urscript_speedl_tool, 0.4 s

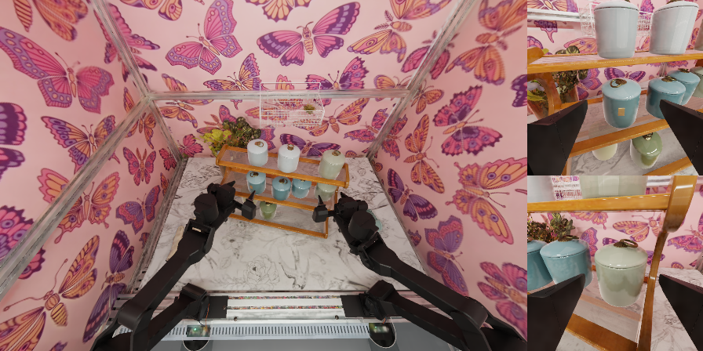R 250 584 373, -15 15 98, 99 1 15, 86. L -81 542 383, 49 16 86, 87 0 -50, 86. Camera 800, -1 77 63, 100 1 0

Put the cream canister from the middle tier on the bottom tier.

speedl(in_tool([-0.004, 0.001, 0.035, -0.05, -0.01, 0.01]), a=5) # right
rq_move(0) # right
speedl(in_tool([-0.001, 0.000, 0.000, 0.00, 0.00, 0.00]), a=5) # left
rq_move(0) # left
